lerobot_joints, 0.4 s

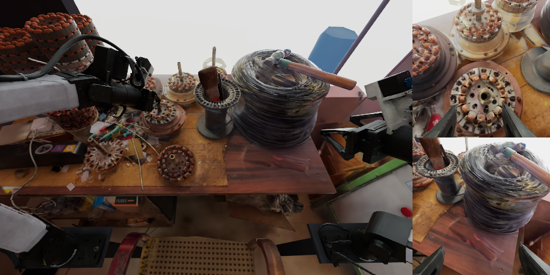R joints 42 39 52 -47 19 9, 208 -283 261, 80 29 -53, 37 -93 5, 85. L joints -24 97 70 -18 1 0, 427 208 152, 65 -30 -70, -42 -91 0, 51. Camera -26 24 549, 59 -1 -81, -1 -100 1
{"right_j1.pos": 42.3, "right_j2.pos": 39.2, "right_j3.pos": 52.1, "right_j4.pos": -47.5, "right_j5.pos": 19.0, "right_j6.pos": 8.9, "right_grip.pos": 93, "left_j1.pos": -24.0, "left_j2.pos": 96.6, "left_j3.pos": 69.9, "left_j4.pos": -18.1, "left_j5.pos": 1.2, "left_j6.pos": 0.5, "left_grip.pos": 56}

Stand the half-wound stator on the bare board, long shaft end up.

{"right_j1.pos": 39.9, "right_j2.pos": 36.3, "right_j3.pos": 59.1, "right_j4.pos": -58.2, "right_j5.pos": 20.0, "right_j6.pos": 12.7, "right_grip.pos": 100, "left_j1.pos": -24.2, "left_j2.pos": 99.7, "left_j3.pos": 71.5, "left_j4.pos": -15.5, "left_j5.pos": 1.7, "left_j6.pos": 1.1, "left_grip.pos": 55}
